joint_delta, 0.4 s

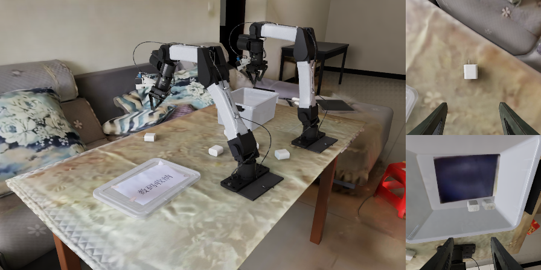R joints -1 100 104 -92 8 -7, 316 -256 216, 3 -14 -99, 11 -98 14, 52. L joints -4 125 123 -72 -14 -39, 486 234 161, 29 22 -93, 59 -80 0, 70. Camera -533 988 553, 64 -66 -39, -71 -70 0

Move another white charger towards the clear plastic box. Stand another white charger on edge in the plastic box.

R645448537519612692520 L511513364623507497501
